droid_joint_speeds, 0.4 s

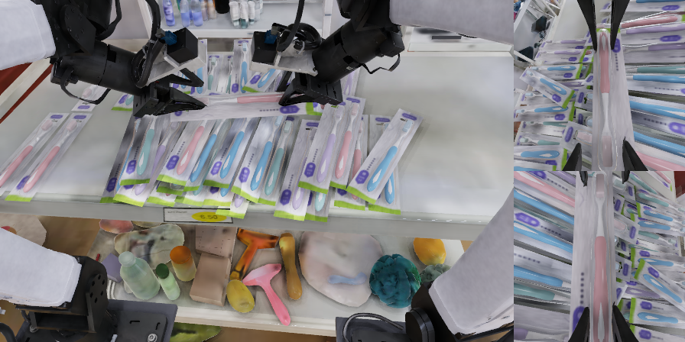R joints 18 88 73 -43 -32 -78, 332 -26 99, 27 65 -71, 89 11 44, 19. L joints 1 74 59 -42 46 82, 311 114 112, 40 -71 -58, -88 -12 -46, 35. Camera -146 -46 417, 69 11 -72, 10 -99 -5

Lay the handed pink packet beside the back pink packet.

[0.00, 0.00, 0.00, 0.00, 0.00, 0.00, 0.86, 0.00, 0.01, 0.01, -0.01, 0.01, 0.01, 0.63]
